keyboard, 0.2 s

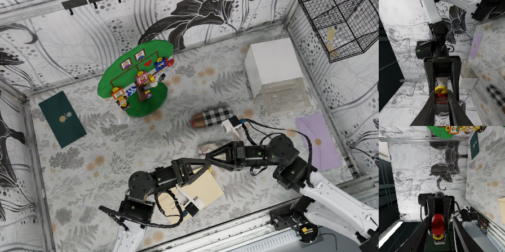R 59 797 145, -100 3 -4, 3 100 -3, 44. L 44 793 126, 94 1 33, -1 100 0, 19. Camera 1112, 0 96 28, 100 0 0

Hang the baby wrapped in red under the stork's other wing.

R> d7 r1 q2 x1 L> x19
